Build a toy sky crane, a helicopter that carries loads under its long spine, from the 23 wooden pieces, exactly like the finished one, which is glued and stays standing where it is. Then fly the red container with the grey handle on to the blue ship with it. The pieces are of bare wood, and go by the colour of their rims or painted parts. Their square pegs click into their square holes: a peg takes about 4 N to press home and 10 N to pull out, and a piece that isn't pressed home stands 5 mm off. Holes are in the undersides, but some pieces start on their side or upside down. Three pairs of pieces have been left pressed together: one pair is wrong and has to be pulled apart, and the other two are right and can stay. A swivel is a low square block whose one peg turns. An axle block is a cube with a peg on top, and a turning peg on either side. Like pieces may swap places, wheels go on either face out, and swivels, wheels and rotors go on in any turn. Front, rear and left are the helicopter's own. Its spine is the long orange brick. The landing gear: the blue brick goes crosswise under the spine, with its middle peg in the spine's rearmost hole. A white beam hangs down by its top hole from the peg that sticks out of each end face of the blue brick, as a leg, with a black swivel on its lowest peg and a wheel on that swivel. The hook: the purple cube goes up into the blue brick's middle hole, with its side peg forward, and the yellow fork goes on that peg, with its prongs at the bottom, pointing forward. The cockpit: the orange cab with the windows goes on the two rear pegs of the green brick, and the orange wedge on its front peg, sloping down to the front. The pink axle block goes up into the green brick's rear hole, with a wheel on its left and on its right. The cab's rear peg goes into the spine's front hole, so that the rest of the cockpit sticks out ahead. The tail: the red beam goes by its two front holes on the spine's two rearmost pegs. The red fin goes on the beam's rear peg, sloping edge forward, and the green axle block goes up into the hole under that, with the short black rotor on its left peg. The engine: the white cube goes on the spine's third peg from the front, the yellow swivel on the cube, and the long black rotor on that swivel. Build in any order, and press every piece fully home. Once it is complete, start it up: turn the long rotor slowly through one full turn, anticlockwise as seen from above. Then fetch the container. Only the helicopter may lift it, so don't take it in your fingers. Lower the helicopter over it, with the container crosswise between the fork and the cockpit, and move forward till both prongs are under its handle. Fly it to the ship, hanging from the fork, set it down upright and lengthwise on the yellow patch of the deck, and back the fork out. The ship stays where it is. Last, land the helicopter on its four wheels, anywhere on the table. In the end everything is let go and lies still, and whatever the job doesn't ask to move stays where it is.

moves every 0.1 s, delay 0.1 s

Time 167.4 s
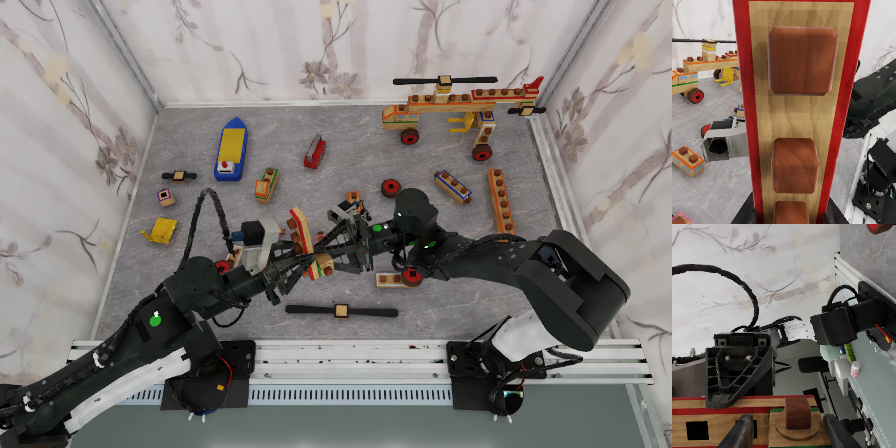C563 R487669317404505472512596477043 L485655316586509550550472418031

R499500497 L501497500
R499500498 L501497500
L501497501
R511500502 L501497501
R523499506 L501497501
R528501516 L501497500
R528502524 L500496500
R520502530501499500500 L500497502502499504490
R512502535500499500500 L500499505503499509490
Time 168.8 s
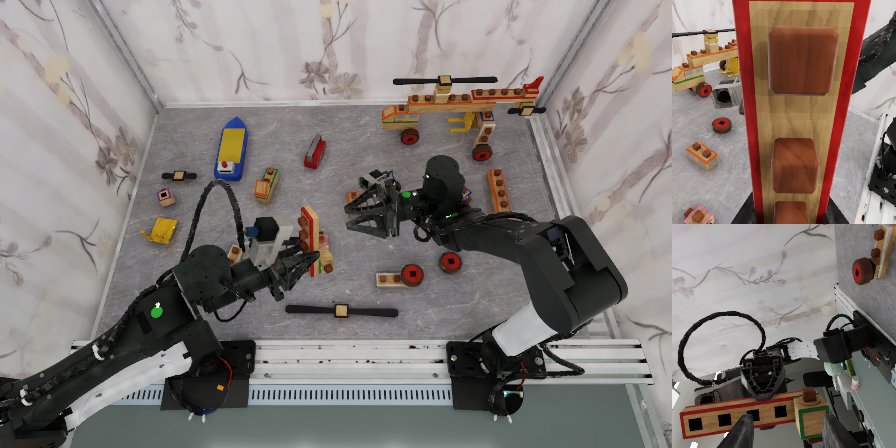C563 R502667339402505482510596475043 L487656318584521550553484417031

R531470518500508499500 L492501508505498519490
R532472516499509499500 L491501508505498519490
R533473515498509499500 L490501508505499520490
R534473512497509499500 L490501508504499520490
R534471509497509499500 L489501507504499520490
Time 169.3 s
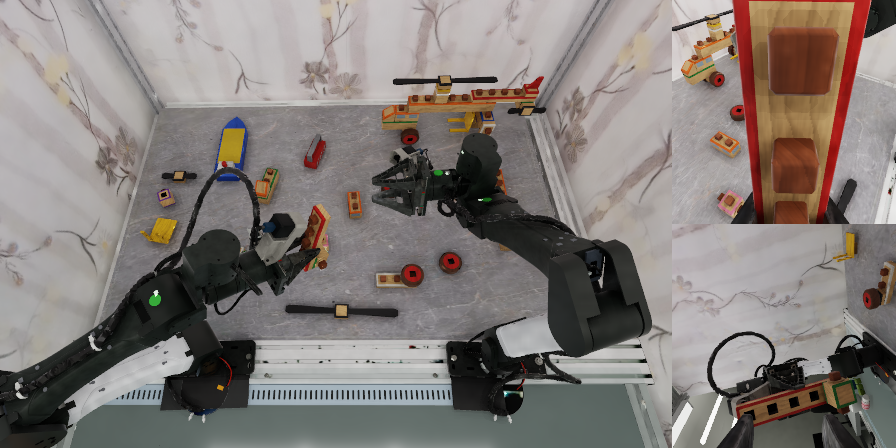C563 R515657347400505496506597476043 L487657320579535551554500416031

R535470506498509499500 L488501506504500520490
R535470504498509499500 L487502505504501519490
R535471500497510500500 L486501505504501520490
R535472497497510500500 L486501505503502521490
R532474494496509500500 L486501504503502520490
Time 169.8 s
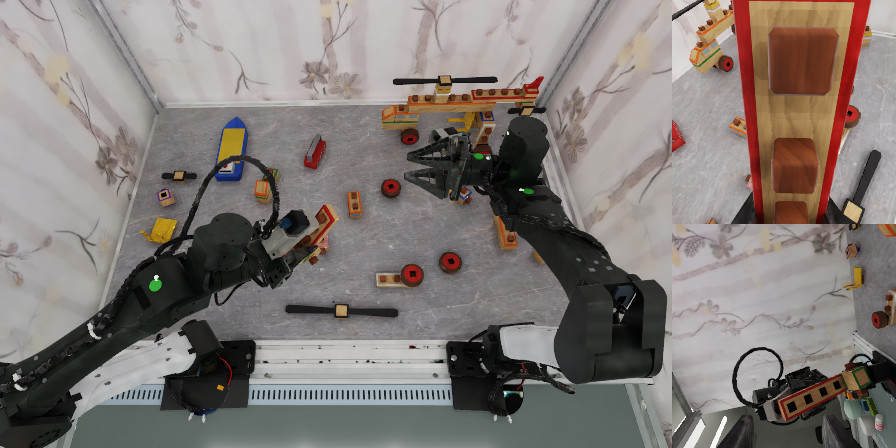C563 R530645352401505512502597477043 L486658322570550550550515415031

R529474493496508500500 L484502504503503522490
R526476492496507501500 L481503503502504524490
R516485491496504501500 L479503503502505526490
R508492492496501501500 L478502503502506527490
R501496494496499501500 L482504504501507528490
